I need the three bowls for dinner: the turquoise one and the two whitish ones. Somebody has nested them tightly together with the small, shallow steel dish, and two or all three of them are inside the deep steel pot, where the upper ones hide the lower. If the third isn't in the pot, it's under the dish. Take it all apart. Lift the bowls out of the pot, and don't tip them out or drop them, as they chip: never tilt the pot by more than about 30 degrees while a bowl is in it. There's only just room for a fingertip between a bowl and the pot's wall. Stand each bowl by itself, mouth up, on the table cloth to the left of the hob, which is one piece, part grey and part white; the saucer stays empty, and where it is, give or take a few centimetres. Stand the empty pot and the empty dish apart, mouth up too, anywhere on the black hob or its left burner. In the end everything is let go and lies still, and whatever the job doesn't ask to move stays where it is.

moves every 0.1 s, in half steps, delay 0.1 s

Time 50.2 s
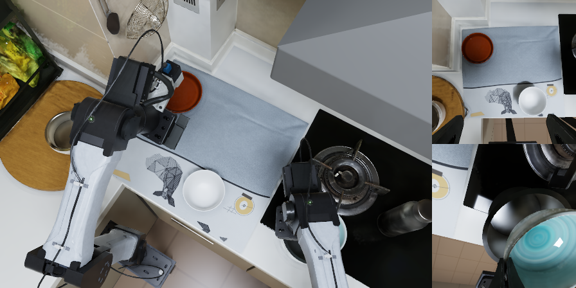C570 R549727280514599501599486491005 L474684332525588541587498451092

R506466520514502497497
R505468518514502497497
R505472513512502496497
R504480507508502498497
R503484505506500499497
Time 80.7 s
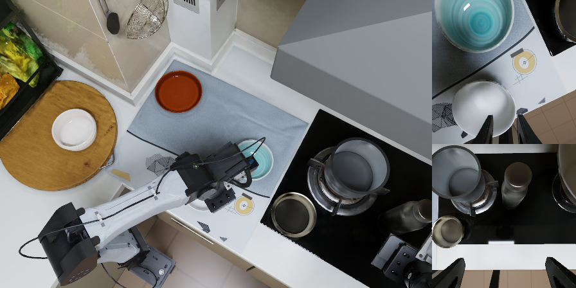C570 R596695264525587542587500450092 L498732307518598513562499421027

L352474572502430504500
L351474568502432504500
L351474566502436504495
L354470566503438505495
L359464571505440504500
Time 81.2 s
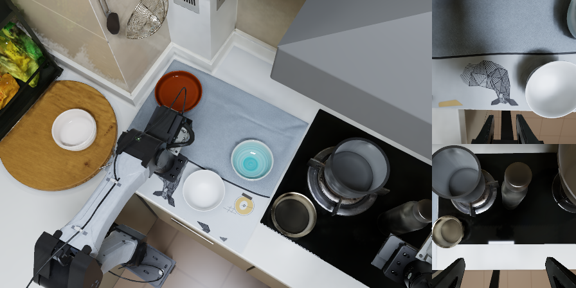C570 R596695264525587542587500450092 L467730321507598516593499463023

L362462578505442504500
L362468581502440504500
L361472583502438504500
L363476587501436506500
L362478589501434506500
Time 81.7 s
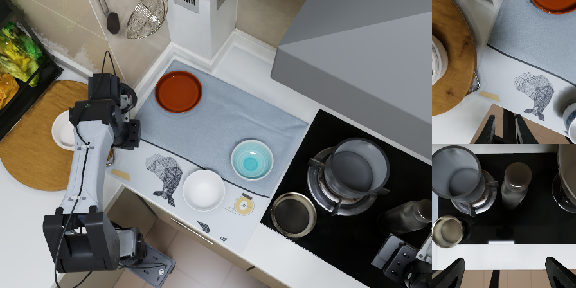C570 R596695264525587542587500450092 L439727338500599515600499506023

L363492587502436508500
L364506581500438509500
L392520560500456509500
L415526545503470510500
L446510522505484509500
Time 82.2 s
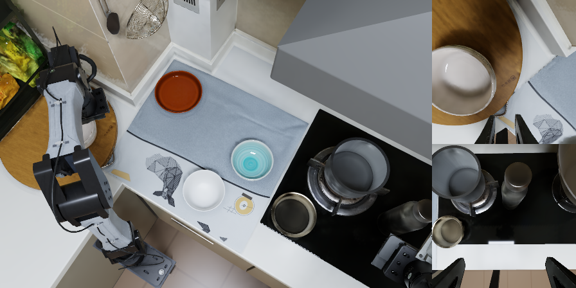C570 R596695264525587542587500450092 L419734352495599511593500538023

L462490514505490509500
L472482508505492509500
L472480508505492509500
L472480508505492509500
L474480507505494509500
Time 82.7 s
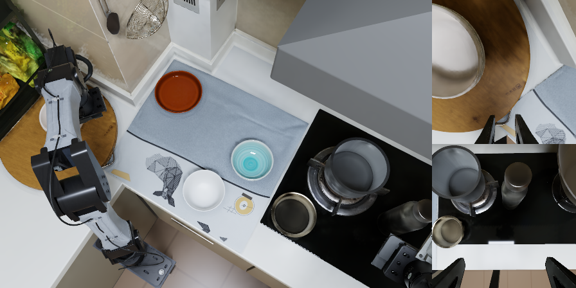C570 R596695264525587542587500450092 L417735354495599512592500540023

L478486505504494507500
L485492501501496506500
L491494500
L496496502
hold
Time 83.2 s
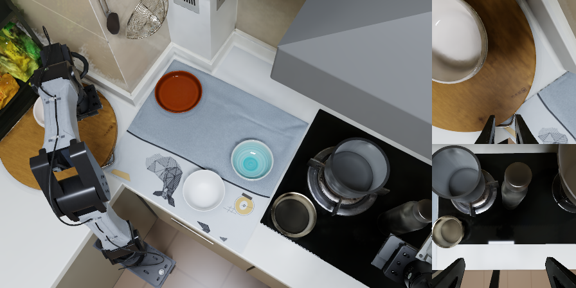C570 R596695264525587542587500450092 L414733354491599513591503542023

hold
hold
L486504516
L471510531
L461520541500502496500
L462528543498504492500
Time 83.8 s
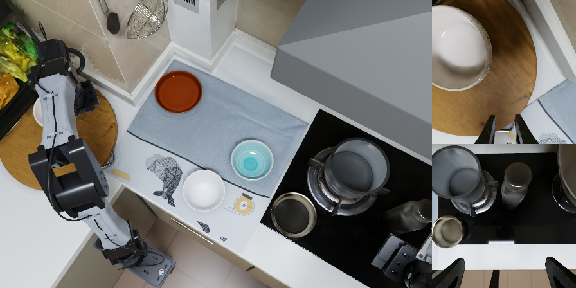C570 R596695264525587542587500450092 L409733359489598514590503544023

L463526545499506494500
L465524546501506493500
L472530540499506494500
L477536533499506494500
L495558503492506493500
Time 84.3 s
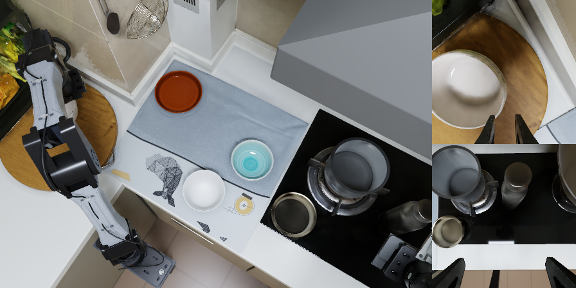C570 R596695264525587542587500450092 L400738368489598514590503544023

L507572478486506491500
L506556486491506496500
L503542496496506497500
L502528499
L508524489495504496500
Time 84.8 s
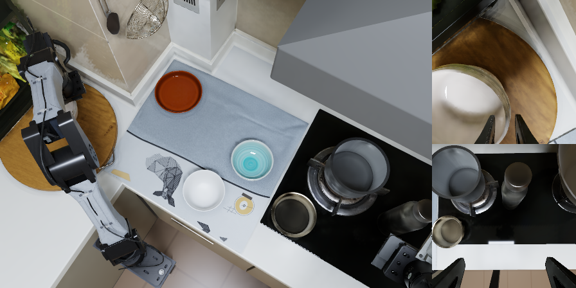C570 R596695264525587542587500450092 L398743371488598516590504544023

L511526483492504493500
L512526484492504493500
L509526484492504493500
L509526484492504493500
L509526484493504495500
L510520488493502495500
L509510495
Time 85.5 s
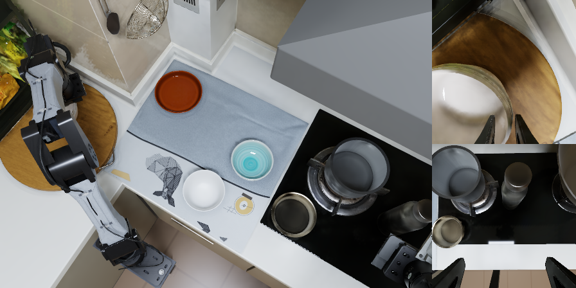C570 R596695264525587542587500450092 L398746369489599513590504542023

L506502499
L505496504
L502494504
L502496504
L500494504
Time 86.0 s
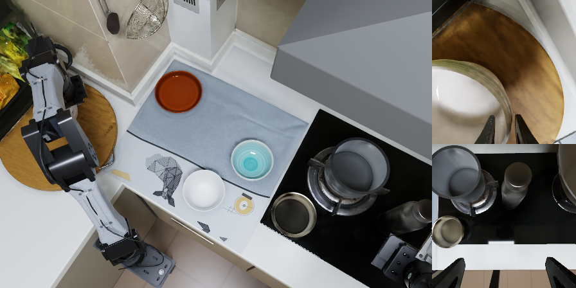C570 R596695264525587542587500450092 L399747368491599512591503542023

L500494504
L500494504
L500494504
L500494504
L500494504
L498496505
L498496505
L499496503
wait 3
L501500502503500501477
